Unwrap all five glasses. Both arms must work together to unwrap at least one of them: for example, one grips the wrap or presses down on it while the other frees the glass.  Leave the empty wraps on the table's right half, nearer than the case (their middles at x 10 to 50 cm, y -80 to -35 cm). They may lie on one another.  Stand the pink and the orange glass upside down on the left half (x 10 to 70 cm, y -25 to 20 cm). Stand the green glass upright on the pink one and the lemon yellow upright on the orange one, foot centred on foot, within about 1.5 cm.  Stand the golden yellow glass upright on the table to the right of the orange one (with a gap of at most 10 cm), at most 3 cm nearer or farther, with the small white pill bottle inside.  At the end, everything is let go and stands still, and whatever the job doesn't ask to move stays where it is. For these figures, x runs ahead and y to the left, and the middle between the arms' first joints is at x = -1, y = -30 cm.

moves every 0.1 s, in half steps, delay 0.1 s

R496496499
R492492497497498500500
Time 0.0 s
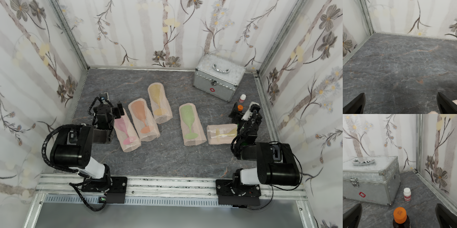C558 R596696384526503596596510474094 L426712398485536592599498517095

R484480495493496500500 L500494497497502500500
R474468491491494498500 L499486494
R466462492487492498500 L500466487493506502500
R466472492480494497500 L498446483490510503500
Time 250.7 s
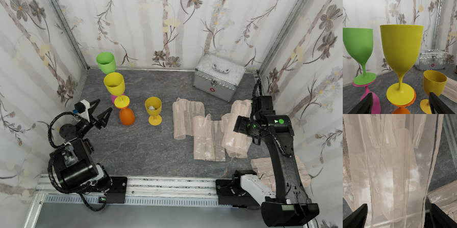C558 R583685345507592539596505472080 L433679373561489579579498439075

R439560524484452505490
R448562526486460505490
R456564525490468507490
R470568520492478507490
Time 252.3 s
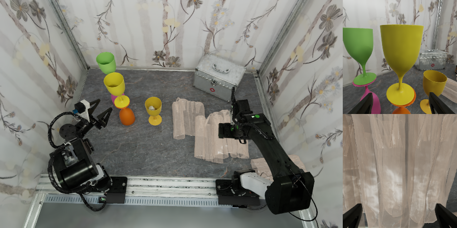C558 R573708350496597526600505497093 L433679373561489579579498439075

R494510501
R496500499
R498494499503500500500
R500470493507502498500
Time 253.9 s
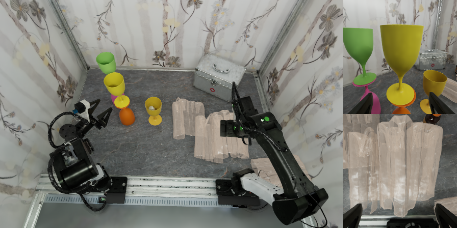C558 R571689346501593537600501497093 L433679373561489579579498439075

R510486497505506496500
R507486498504506498500
R506488499
R503494500
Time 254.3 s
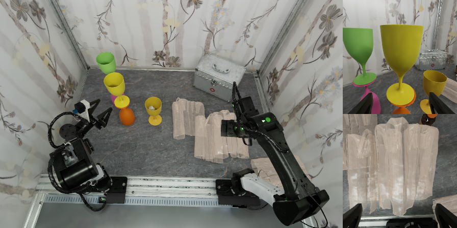C558 R572687346502592538600499495093 L433679373561489579579498439075

hold
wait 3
R504502498500504500500
R511502496498508499500
R528506489497522498500
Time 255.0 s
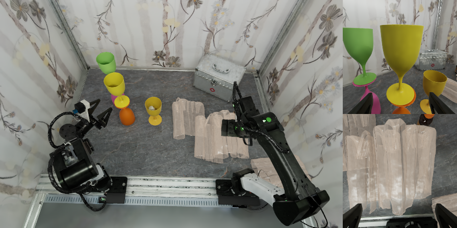C558 R572687345504592539600499493093 L433679373561489579579498439075

R543508483494534498500
R554510478494544498500
R557512475492550497500
R559516472491552496500
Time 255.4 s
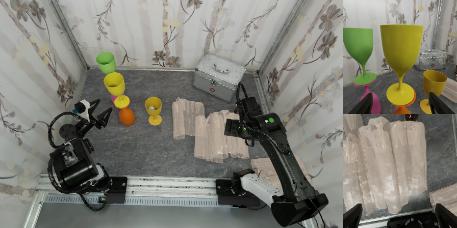C558 R578687344510592537597498478093 L433679373561489579579498439075

R563518470491554496500
R564520468489554494500
R563522467488552496500
R558522466488550496500
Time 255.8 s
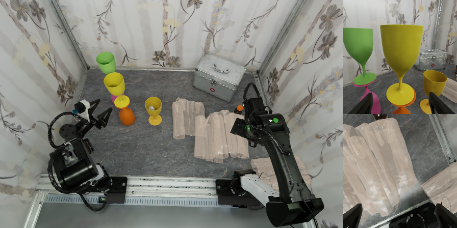C558 R586687341520593531588496453093 L433679373561489579579498439075

R558522466488550496500
R558524466485550496500
R559524465485552496500
R558526466485552496500
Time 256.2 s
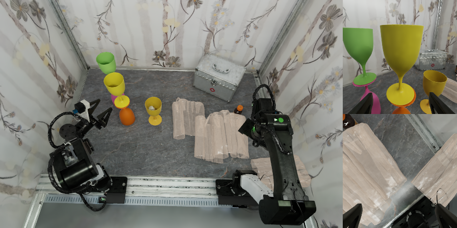C558 R595688337528593522572494431093 L433679373561489579579498439075

R555524467485550496500
R557524465485550496500
R558524463485550496500
R557522465487550498500
